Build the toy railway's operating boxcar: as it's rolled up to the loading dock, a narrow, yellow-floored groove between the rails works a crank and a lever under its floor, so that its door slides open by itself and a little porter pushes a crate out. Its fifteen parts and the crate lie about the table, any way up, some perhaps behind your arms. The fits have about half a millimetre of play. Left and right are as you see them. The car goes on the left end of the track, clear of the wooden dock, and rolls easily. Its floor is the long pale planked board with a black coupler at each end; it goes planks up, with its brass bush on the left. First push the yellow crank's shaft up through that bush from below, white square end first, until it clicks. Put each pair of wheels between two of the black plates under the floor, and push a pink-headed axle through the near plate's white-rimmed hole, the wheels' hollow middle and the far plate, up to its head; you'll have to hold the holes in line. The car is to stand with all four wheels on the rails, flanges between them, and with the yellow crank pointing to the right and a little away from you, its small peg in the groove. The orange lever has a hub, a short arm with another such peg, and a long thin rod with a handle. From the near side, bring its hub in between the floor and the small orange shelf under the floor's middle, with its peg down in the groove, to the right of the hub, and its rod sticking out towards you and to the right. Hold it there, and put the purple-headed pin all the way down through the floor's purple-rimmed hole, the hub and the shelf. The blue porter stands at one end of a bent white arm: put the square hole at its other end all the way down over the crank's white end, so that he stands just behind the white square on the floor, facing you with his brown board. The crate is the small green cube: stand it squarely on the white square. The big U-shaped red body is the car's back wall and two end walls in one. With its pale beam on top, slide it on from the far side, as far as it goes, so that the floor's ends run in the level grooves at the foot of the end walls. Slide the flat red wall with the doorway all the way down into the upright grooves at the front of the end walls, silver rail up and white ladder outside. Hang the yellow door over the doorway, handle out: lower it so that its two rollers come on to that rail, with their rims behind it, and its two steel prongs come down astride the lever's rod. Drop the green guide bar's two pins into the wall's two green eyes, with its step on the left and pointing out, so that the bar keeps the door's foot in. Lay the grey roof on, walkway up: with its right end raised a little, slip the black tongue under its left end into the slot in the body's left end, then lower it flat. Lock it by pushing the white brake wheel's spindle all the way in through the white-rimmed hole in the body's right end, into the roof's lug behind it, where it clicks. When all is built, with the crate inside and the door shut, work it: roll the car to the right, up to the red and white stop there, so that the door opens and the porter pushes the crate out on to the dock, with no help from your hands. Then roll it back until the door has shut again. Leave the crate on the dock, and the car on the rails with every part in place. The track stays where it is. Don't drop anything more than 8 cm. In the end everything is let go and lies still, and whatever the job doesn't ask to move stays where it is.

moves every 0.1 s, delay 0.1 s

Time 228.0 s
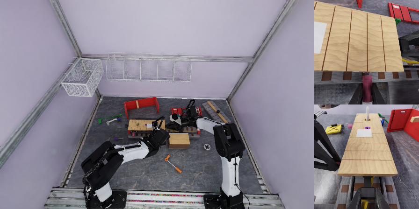C550 R519697366408540500501502600020 L508700354518569570597475499013

L500499503
hold
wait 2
L501499501500500500536
L501499501500500500536
